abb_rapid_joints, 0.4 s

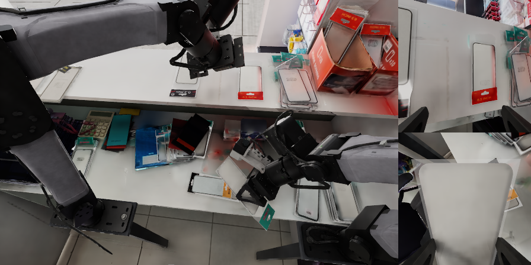R joints 45 77 25 -15 -27 -6, 112 -80 262, -9 57 -82, 81 -44 -39, 74. L joints -42 103 92 -43 -6 -46, 370 8 443, 51 -30 -80, -1 -94 35, 91. Camera -71 0 804, 53 10 -84, 12 -99 -5
T_ROB_R: MoveAbsJ [44.8,77.2,24.6,-14.6,-27.1,-5.6], vmax, fine, tool0;
T_ROB_R: g_MoveTo 74.0;
T_ROB_L: MoveAbsJ [-41.9,103.4,92.5,-42.6,-5.8,-45.6], vmax, fine, tool0;
T_ROB_L: g_MoveTo 91.0;

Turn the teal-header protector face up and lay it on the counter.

T_ROB_R: MoveAbsJ [44.5,65.7,26.0,-16.1,-33.8,11.6], vmax, fine, tool0;
T_ROB_R: g_MoveTo 68.5;
T_ROB_L: MoveAbsJ [-36.0,90.9,75.9,-25.3,10.5,-49.2], vmax, fine, tool0;
T_ROB_L: g_MoveTo 92.0;
